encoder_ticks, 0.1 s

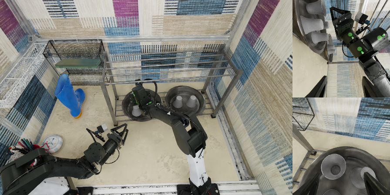R joints 35 116 85 -1 19 11, 505 -20 154, 84 19 -51, 23 -97 0, 79. L joints -54 81 14 69 -18 -86, 258 43 184, 81 -58 1, -3 -3 100, 59. Camera -111 -64 885, 63 0 -78, -2 -100 -1
2443,3368,3019,2040,2263,2174,79,1433,2970,2206,2830,1840,1065,59

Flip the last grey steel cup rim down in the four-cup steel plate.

2461,3390,3057,2003,2289,2211,79,1434,2970,2206,2830,1840,1066,58
